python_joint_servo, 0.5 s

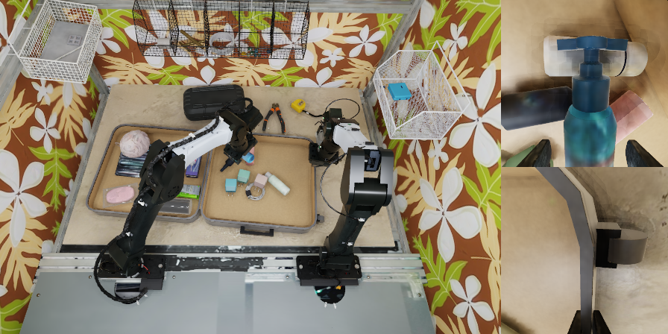R joints -3 107 73 -52 -9 3, 354 -294 52, 7 15 -99, -8 -98 -15, 9. L joints -42 135 118 -59 -3 -91, 393 -32 58, 21 -12 -97, 73 -64 23, 61. Camera -150 -43 958, 47 -2 -88, 0 -100 2
right.servo_j([-0.050, 1.869, 1.281, -0.904, -0.160, 0.052])
right.gripper.move(0.009)
left.servo_j([-0.725, 2.364, 2.063, -1.023, -0.050, -1.580])
left.gripper.move(0.061)

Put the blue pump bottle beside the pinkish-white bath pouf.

right.gripper.move(0.005)
left.servo_j([-0.722, 2.361, 2.053, -1.012, -0.041, -1.579])
left.gripper.move(0.019)
